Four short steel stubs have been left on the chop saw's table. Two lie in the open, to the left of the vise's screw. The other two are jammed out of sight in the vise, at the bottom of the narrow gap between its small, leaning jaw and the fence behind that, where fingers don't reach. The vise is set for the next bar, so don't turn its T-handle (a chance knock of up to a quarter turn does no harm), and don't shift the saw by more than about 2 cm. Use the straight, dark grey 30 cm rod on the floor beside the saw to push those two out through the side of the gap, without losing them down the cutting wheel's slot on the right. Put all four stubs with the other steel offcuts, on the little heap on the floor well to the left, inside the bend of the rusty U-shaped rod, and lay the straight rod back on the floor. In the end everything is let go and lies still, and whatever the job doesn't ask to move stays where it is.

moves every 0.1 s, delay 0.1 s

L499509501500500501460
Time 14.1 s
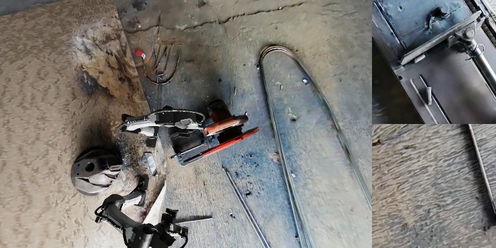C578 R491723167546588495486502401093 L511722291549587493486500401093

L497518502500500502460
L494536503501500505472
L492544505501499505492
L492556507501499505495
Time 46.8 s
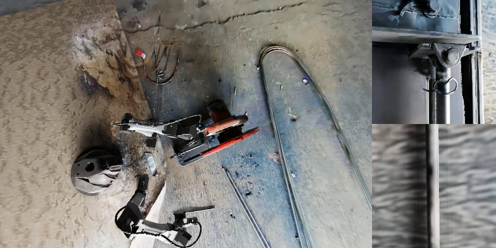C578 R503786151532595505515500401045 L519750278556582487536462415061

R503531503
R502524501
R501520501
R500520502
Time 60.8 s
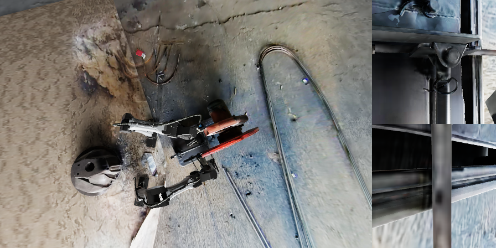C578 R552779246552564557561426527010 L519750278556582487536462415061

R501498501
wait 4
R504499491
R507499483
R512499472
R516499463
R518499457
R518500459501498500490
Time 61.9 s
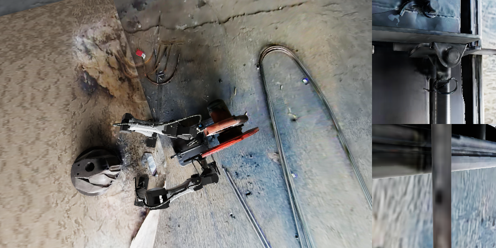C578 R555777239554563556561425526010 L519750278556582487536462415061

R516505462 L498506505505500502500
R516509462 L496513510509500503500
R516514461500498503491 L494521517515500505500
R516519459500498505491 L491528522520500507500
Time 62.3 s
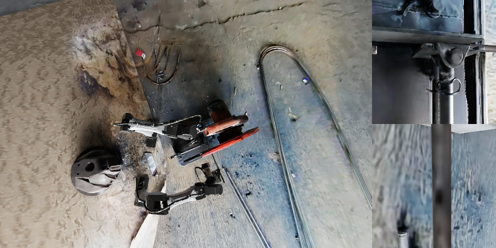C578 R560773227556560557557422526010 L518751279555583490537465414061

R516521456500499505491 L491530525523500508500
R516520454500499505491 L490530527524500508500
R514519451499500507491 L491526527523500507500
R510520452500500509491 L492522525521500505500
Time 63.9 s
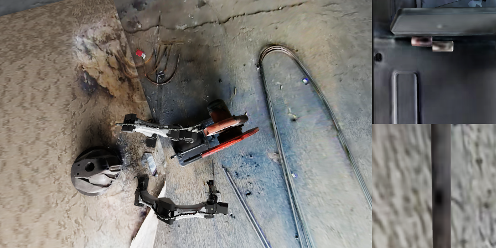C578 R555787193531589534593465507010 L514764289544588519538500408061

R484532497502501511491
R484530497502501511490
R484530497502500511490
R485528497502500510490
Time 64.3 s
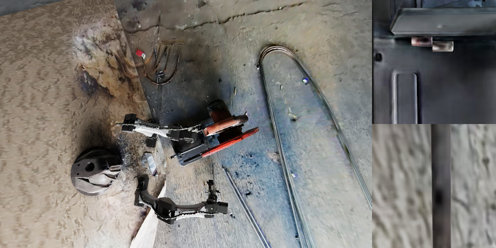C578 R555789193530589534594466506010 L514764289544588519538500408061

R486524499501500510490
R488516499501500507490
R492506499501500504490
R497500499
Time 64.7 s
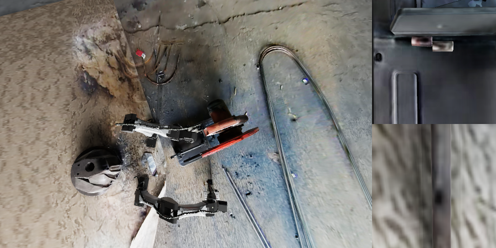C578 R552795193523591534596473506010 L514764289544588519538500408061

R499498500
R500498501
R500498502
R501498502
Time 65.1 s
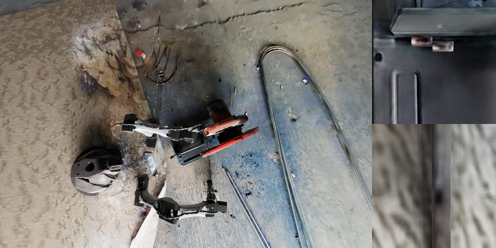C578 R551796193522591535597475505010 L514764289544588519538500408061

R501498502
R501498501
R501498501
R501498501
R501498501
R501498501
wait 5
R501499500500500500522 L507505503
R501499500500500500522 L514509506
R501499499500500500518 L527516512
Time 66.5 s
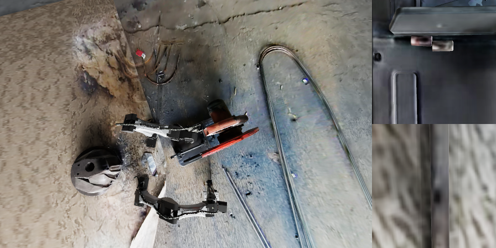C578 R551795193522591536596474505022 L514765290543588519538501408061

R500500497 L537519516
R499494497 L540519515500502496500
R499486498 L540516512500502495500
R495470496498502500500 L533510507500503493500
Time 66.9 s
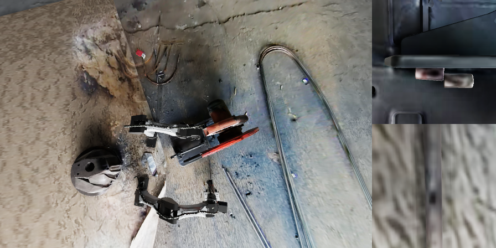C578 R552794194523590537596473505031 L521775294539590519539503408061

R491457495498505500500 L527507505500502493500
R479444490498512501500 L520504503500502493500
R471434485498518500500 L515505503500501495500
R467437482498521500500 L510508503500501497500
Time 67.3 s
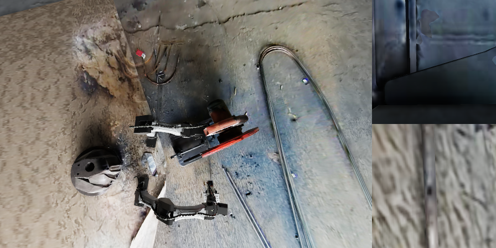C578 R549782193525590536596473501031 L528778296543589519538501407061

R465449480498523502500 L507510504
R472469483498520504500 L505507503
R477484486498516506500 L502507503
R485497489498511506500 L500507503
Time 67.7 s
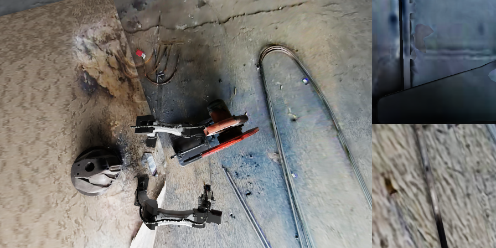C578 R541763190534589531594470484031 L530779296545587518537500407061

R490503491498508505500 L500508503
R493504492498506503500 L499507503500500501460
R494503493498504502500 L499507503500499501460
R495503493497504502500 L500507501499500501460
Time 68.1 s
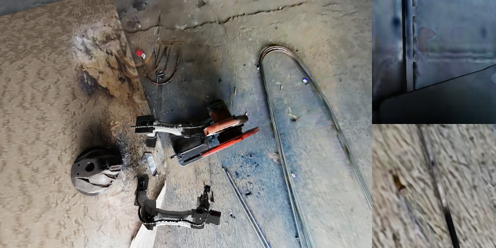C578 R539762189532590530594473479031 L530779296545587519538501407040

R496501493497503501500 L500507501499500501463
R497500494498503501500 L500507501499500501463
R498500496 L500507501499500501463
R499500498 L500507501
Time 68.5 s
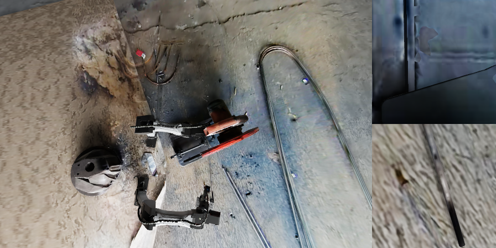C578 R538763188532591527594474477031 L530779297545587519538501407038

L500507501
L500507501
L500507501
L500507501
L500507501
L500507501
L500507501
L496499499
L492492498
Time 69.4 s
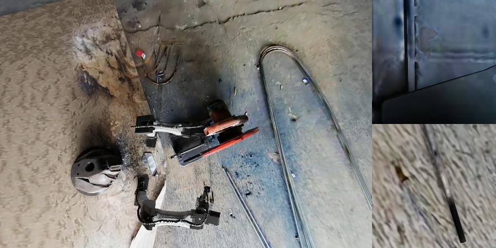C578 R538763187532591526594474476031 L530779297545587519538501407037

L482476495
L500500500500500500480
L500500500500500500480
L506502501500500499480
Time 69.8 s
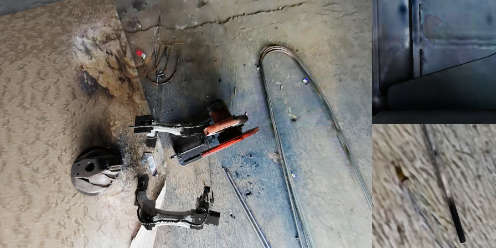C578 R538763187532591526594474476031 L528779296544588519538501407021

L503499499
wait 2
L500495499
L498491498500500499490
L494485496
L489479494
L480472492
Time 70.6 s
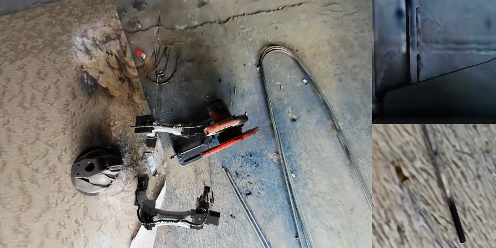C578 R538763187532591526594474476031 L528779296543588519538501407021

L474465489
L471463487500499497490
L469466488
L471473493
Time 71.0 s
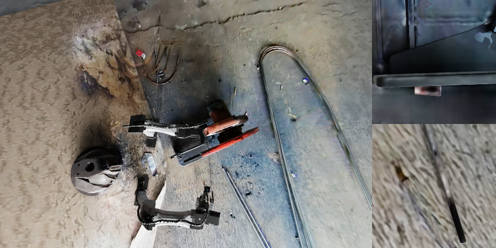C578 R538763187532591526594474476031 L522771292545588517536499407021

L474479496502497500490
L483484500502497500490
L489488501502497499490
L494490503502498499490
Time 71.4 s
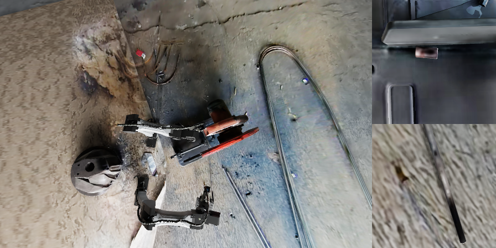C578 R538763187532591527594474476031 L516767290544588517536499407021

L497489502502498498490
L497488502502498497490
L498488502501498497490
L499489501501499497490
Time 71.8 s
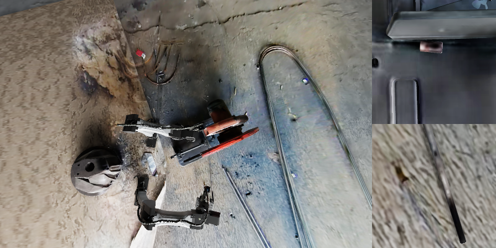C578 R538763187532591527594474476031 L515767290543588518537500407021

L501491501
L502494500
L502496500
L501498500
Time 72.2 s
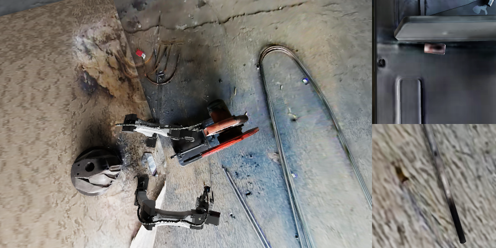C578 R538763187532591527594474476031 L515765291545587519538501408021

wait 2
L496500507500497500490
L492501515500494500490
L483503532499487500490
L475506546499481502490
L464513560499475504490
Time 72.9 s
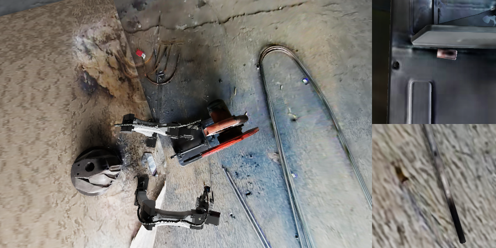C578 R538763187532591527594474476031 L513762296546586522545499411021

L458516565498473505490
L454518568498472505490
L454517567497472505490
L456517563496475505490
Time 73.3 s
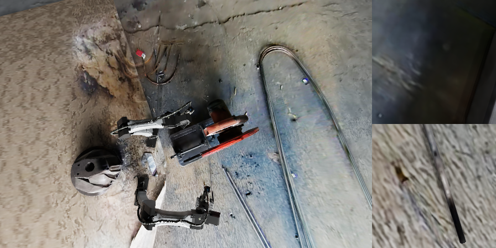C578 R538763187532591527594474476031 L501763319536586536572499431021

L457517561495476504490
L458517560495477504490
L460518560494478503490
L463515562495479501490
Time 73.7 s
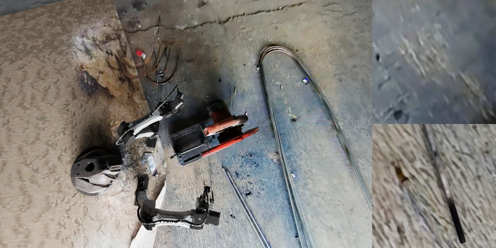C578 R538763187532591527594474476031 L485766341519588543591501459021

L466508565497479499490
L468504568499480497490
L468504569499480497490
L467507570498481497490
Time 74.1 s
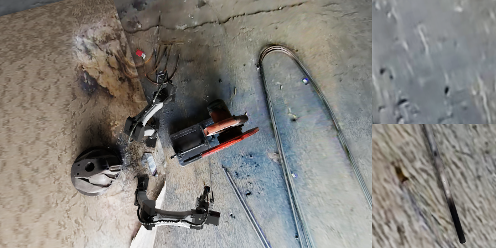C578 R538763187532591527594474476031 L471768362504590543599501487021

L466509570498481498490
L465510570498481498490
L464511568498481498490
L462513568498481498490
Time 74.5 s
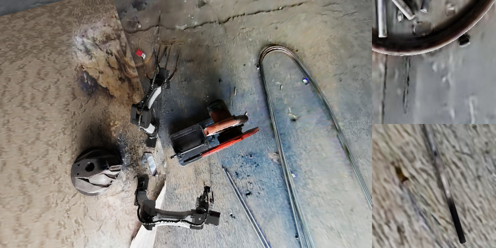C578 R538763187532591527594474476031 L459769385494591542599501511021

L460515566497481498490
L459518564496480498490
L457521561495480498490
L463532548494483499490
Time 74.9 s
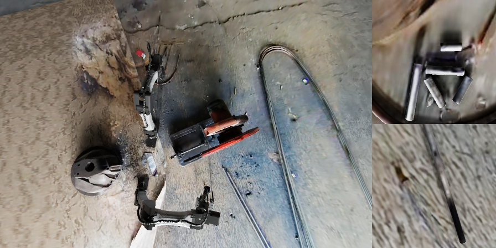C578 R538763187532591527594474476031 L447770410488590541595499531021

L469543534494486499490
L481552512492491500490
L490553501493495499490
L495542497494497499490
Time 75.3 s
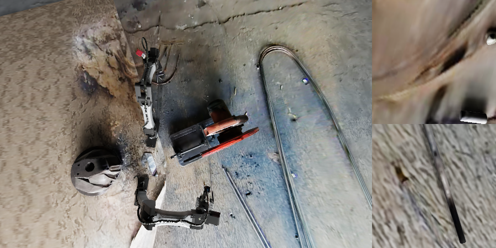C578 R538763187532591527594474476031 L439779422484592537590499543021

L496535497495498498490
L496532497495498498490
L497533495494499498490
L497534494493499497490
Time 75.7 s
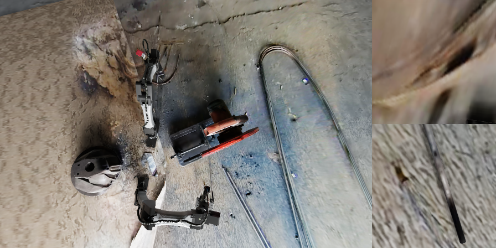C578 R538763187532591527594474476031 L439784422483592535590500544021

L498534493492499497490
L498531493493499497490
L497526494494499497490
L497521495495499497490
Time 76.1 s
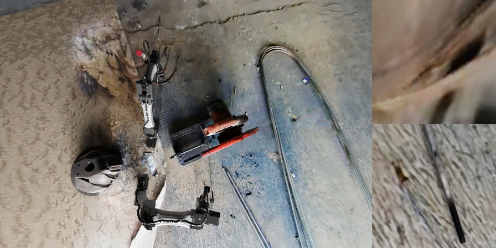C578 R538763187532591527594474476031 L439788422484593532590501544021

L497519495496499497490
L497519495496499497490
L497519495496499497490
L497518495496499498490
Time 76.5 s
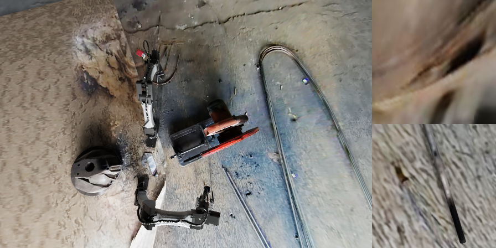C578 R538763187532591527594474476031 L439789422485594532590500544021

L498515495496500499490
L500509496
L501503498
hold
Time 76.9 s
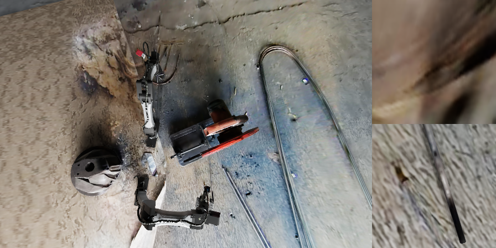C578 R538763187532591527594474476031 L438793420486595528589500545021

hold
L500500499500500500514
L501500499500500500513
L501500499500500500511
L500497501
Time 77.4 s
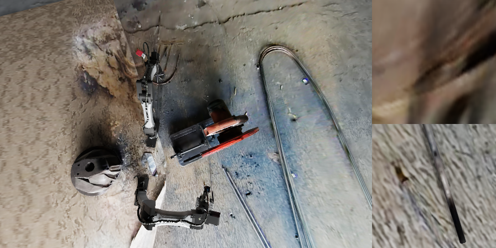C578 R538763187532591527594474476031 L438794420486595528589500545033

L500496502
L500496502
L500487502
L500478502
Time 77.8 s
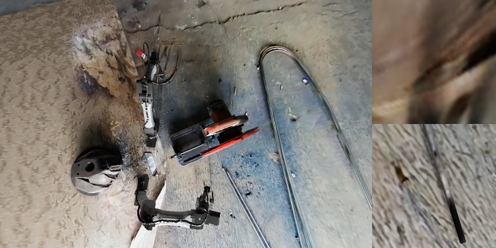C578 R538763187532591527594474476031 L438794420486595527589500545033

L501458501
L502440500502501500500
L513439478502507500500
L525443454502513500500
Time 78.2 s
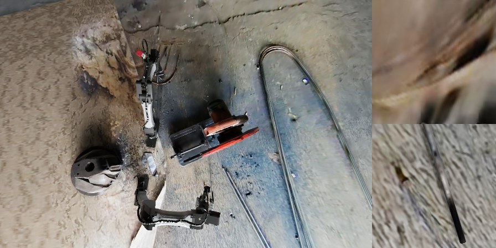C578 R538763187532591527594474476031 L438786421486595529589500545033

L535456432502518501500
L546468429504522501500
L549479431505524500513
L547484437507525500513
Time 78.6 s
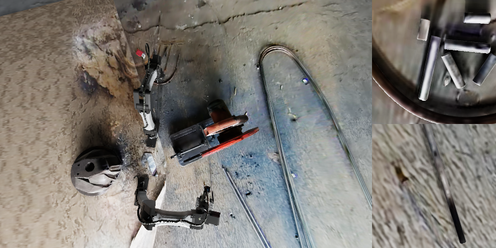C578 R538763187532591527594474476031 L448775398490595529595501530035

L546484440508525499507
L546483440509526499500
L547484440509527498500
L547486438508528498500
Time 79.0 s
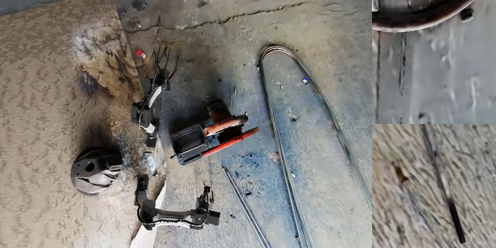C578 R538763187532591527594474476031 L462772375498594534600500504045

L547488437506528498500
L547489436506529498500
L545491433505529498500
L541493430504529499500
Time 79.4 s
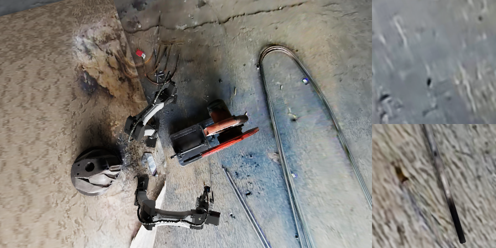C578 R538763187532591527594474476031 L479769354513591538596498472045

L538493430503528499500
L535494431503527500500
L533494431504526500500
L532495431504526500500
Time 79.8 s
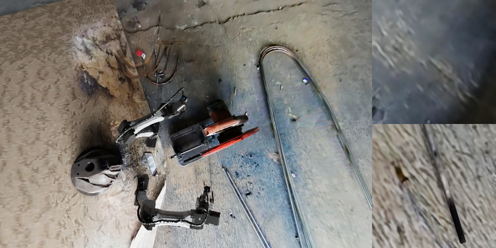C578 R538763187532591527594474476031 L494767329529590533579497439045

L531494432504526499500
L531493433504526498500
L530492441504523497500
L531490447504521496500
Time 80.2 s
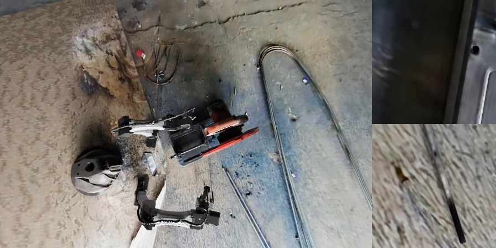C578 R538763187532591527594474476031 L505767304538590522553499415045

L528487463503515494500
L525486472503511494500
L518487487502505494500
L513488495502502495500
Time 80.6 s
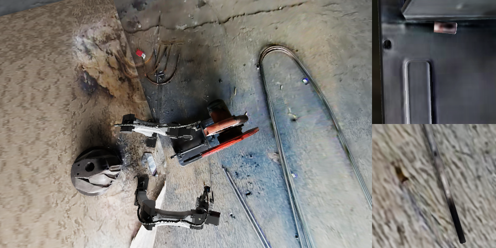C578 R538763187532591527594474476031 L511767291542590516536500407045

L509489499502501495500
L508489500502500495500
L508489500502500496500
L508489500502500496500
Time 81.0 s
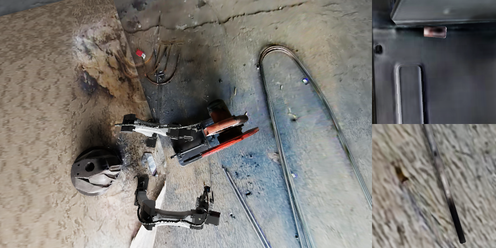C578 R538763187532591527594474476031 L512767290543589516535500406045

L507490500502500496500
L504495500
L501498501
hold
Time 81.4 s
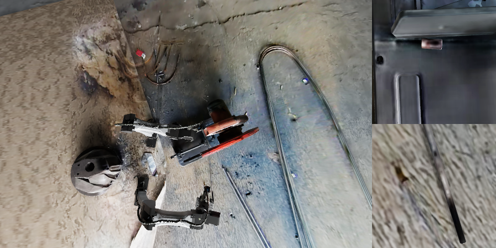C578 R538763187532591527594474476031 L514764290545587517535500406045

hold
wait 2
L507504503
L515509505
L527517510
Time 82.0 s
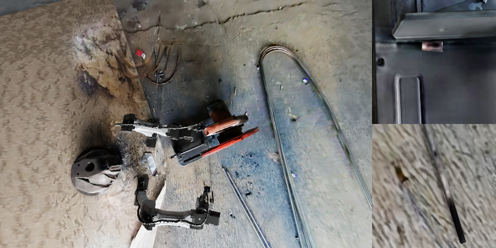C578 R538763187532591527594474476031 L514765291546587517535500406045

L537523514
L538524513
L537522509498503498500
L528517505498503497500
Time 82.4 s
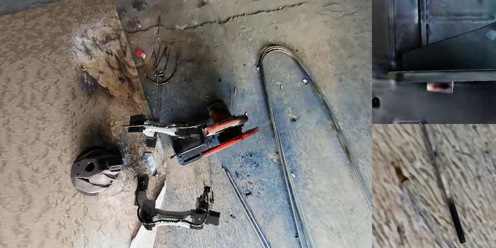C578 R538763187532591527594474476031 L523773295543588520537503407045

L521515503497503497500
L514513501497502498500
L509514500498502499500
L505516500
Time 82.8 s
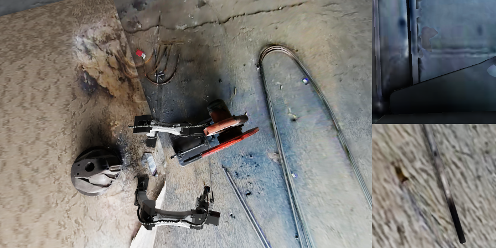C578 R538763187532591527594474476031 L530776297546587519536501407045

L502517500
L502515500
L502513500
L501510500
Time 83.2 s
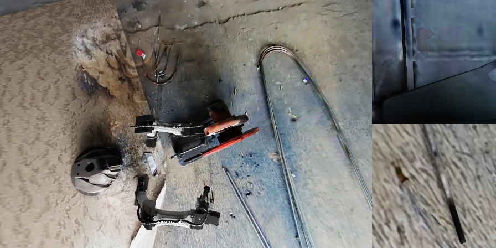C578 R538763187532591527594474476031 L530778296545587518535502406045

L501510501
L501509501498501500460
L501508501498501500460
L501506502499500500475
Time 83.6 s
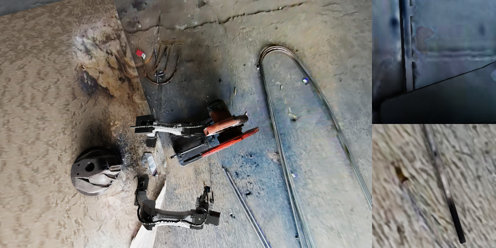C578 R538763187532591527594474476031 L530779296546587518535501406022

L501506501499500500482
L501506501499500500482
L501506501499500500482
L501506500
L501506501
L501506501
L501506501
L501506500
L501506500
L501506501
L501506501
L497499499
L492491498
L482475496
L473458494
L459456513499492501490
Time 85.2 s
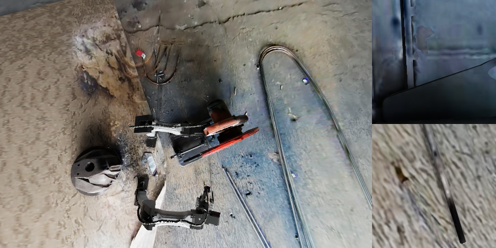C578 R538763187532591527594474476031 L529776296547587517535500406019

L450462533498484503490
L444483553498477506490
L441499566498473508490
L442508567497473508490
